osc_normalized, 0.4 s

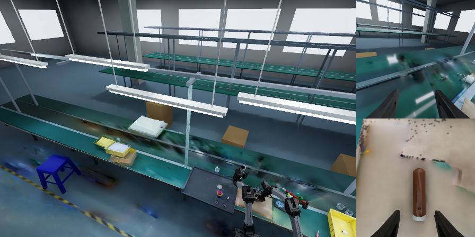R 399 100 49, 0 47 -88, 100 1 0, 53. L 584 236 228, 77 -64 -3, -63 -77 12, 55. Camera -861 589 1754, 80 25 -54, 30 -95 0

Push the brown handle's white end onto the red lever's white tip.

[0.002, 0.028, -0.064, 0.000, 0.000, 0.000, -0.18, 0.001, 0.000, -0.001, 0.000, 0.000, 0.000, -0.22]
